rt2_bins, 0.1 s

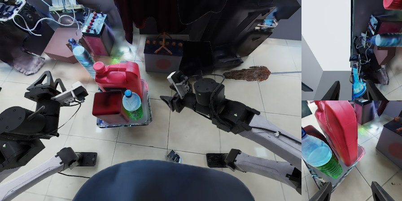R 276 -67 288, 54 68 -50, 75 -65 -7, 65. L 275 337 396, 98 19 -2, -1 -3 -100, 44. Camera 53 -2 749, 37 1 -93, 1 -100 -1

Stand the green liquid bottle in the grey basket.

0 129 126 128 128 128 127 74 128 128 128 128 128 128 133
